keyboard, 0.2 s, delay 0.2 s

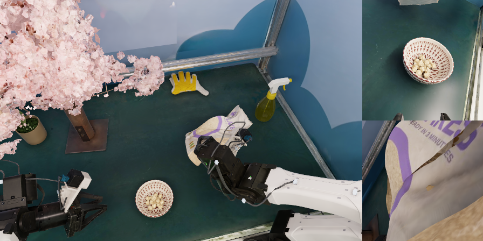R 87 667 408, -19 49 85, 65 71 -27, 67. L -209 668 231, 78 49 39, 58 -32 -75, 34. Camera 807, 0 80 60, 100 -1 0

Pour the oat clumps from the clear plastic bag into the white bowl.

R> a1 r9 w2 i3 j1 x41
